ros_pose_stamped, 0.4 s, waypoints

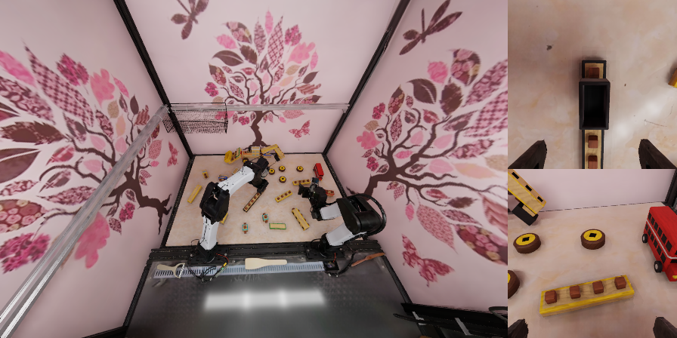R 367 -299 78, 95 -6 -32, -8 -100 -5, 93. L 356 25 109, 22 -18 -96, -63 -78 0, 68. Camera -140 80 871, 64 -3 -77, -4 -100 0
right_pose: {position: {x: 0.3669, y: -0.2988, z: 0.0783}, orientation: {x: 0.810, y: -0.047, z: 0.584, w: 0.003}}
right_gripper: {position: 0.0926}
left_pose: {position: {x: 0.3558, y: 0.0247, z: 0.1091}, orientation: {x: 0.934, y: -0.328, z: 0.134, w: 0.048}}
left_gripper: {position: 0.0683}

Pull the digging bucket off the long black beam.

left_pose: {position: {x: 0.3553, y: 0.0232, z: 0.1021}, orientation: {x: 0.933, y: -0.332, z: 0.128, w: 0.044}}
left_gripper: {position: 0.0672}
